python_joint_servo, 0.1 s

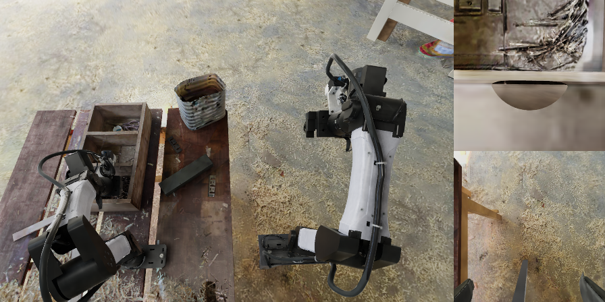R joints -14 78 99 -83 -6 -11, 279 -308 301, 48 0 -88, -2 -100 -1, 92. L joints 27 70 34 -33 10 27, 233 347 38, 38 0 -92, -2 -100 -1, 19. Camera -90 -29 866, 47 -2 -88, -4 -100 0
right.servo_j([-0.241, 1.361, 1.722, -1.457, -0.110, -0.190])
right.gripper.move(0.092)
left.servo_j([0.474, 1.230, 0.590, -0.583, 0.181, 0.464])
left.gripper.move(0.019)

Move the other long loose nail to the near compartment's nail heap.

left.servo_j([0.473, 1.284, 0.592, -0.585, 0.180, 0.463])
